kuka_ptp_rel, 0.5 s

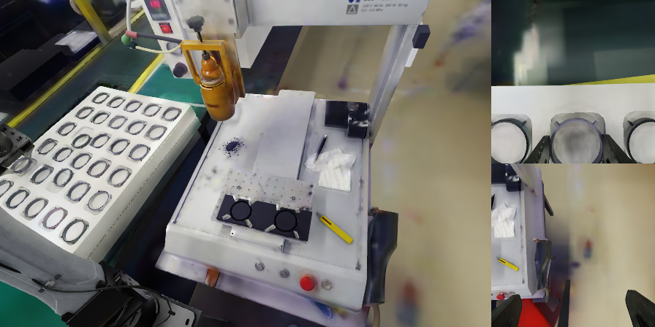R joints -12 76 97 -83 -6 -12, 274 -294 320, 48 0 -88, 2 -100 0, 92. L joints 64 111 90 -42 -10 -17, 180 692 134, 4 48 -87, 99 -11 -1, 46. Camera 58 -17 522, 51 31 -80, 32 -93 -15

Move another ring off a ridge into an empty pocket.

L: PTP_REL {A1 0.02, A2 -0.08, A3 -0.10, A4 0.21, A5 -0.04, A6 0.00}
L: GRIP(60.4)
